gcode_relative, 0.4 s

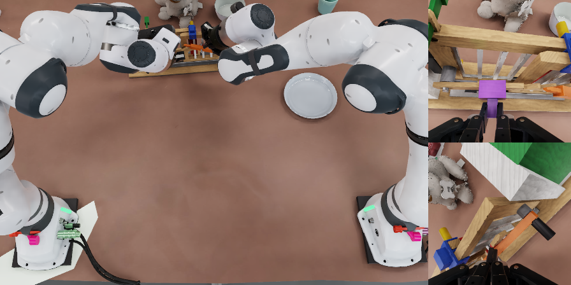R 551 28 152, 41 41 -82, -58 -57 -57, 0. L 524 153 106, 55 -10 -83, 9 -98 18, 14. Camera -298 -1 1232, 41 1 -91, -1 -100 -1

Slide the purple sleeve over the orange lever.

T1 G91 G1 X3.0 Y0.5 Z-10.4
T2 G91 G1 X0.1 Y0.1 Z-2.0 A1.4 B0.3 C0.0 S0.0
